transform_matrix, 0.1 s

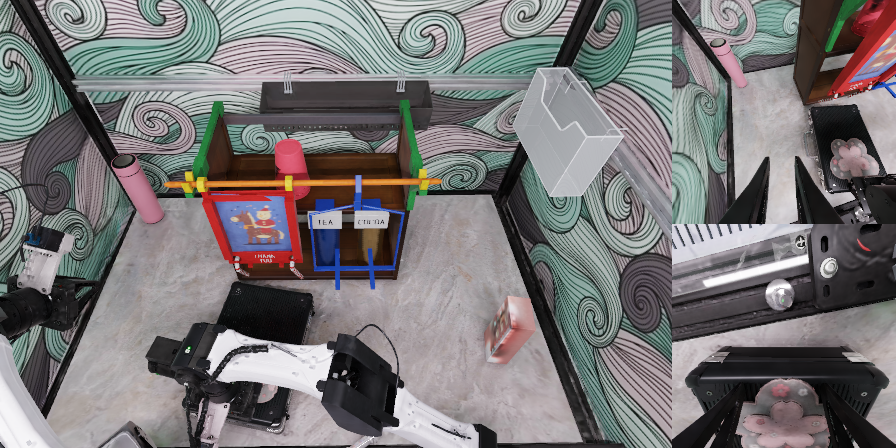R 98 155 77, -7 1 -100, 20 98 0, 79. L 221 367 324, 75 -19 -64, -25 -97 -1, 26. Camera -127 -54 880, 65 0 -76, -1 -100 -1
right matrix: -0.977 0.200 -0.069 0.098 0.200 0.980 0.011 0.155 0.070 -0.003 -0.998 0.077; gripper: 0.079
left matrix: 0.612 -0.254 0.749 0.221 -0.173 -0.967 -0.187 0.367 0.772 -0.015 -0.635 0.324; gripper: 0.026

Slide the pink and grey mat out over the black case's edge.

right matrix: -0.979 0.195 -0.052 0.116 0.195 0.981 0.016 0.151 0.054 0.006 -0.999 0.072; gripper: 0.080
left matrix: 0.613 -0.254 0.748 0.221 -0.172 -0.967 -0.188 0.367 0.771 -0.013 -0.636 0.324
